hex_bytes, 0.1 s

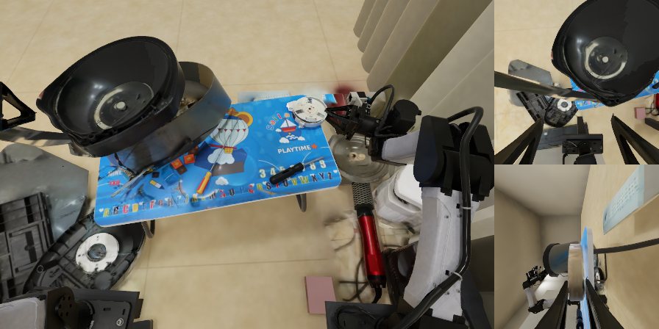R 236 569 469, -92 0 39, 0 100 0, 22. L -372 283 233, 3 88 47, 100 -1 -3, 92. Camera 587, 0 88 47, 100 0 0

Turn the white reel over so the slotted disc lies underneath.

8077F67FC8047E97F2E0E800800800800800800000
